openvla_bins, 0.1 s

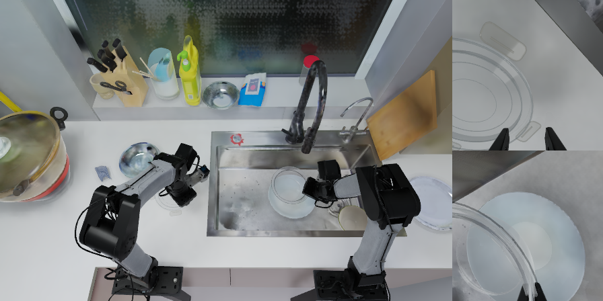R 325 158 1099, -14 15 98, 89 45 6, 6. L -146 170 964, 2 53 85, 66 63 -41, 34. Camera 1167, -2 -52 -85

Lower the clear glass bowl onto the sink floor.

118 130 128 129 127 129 0 128 128 128 128 128 128 92
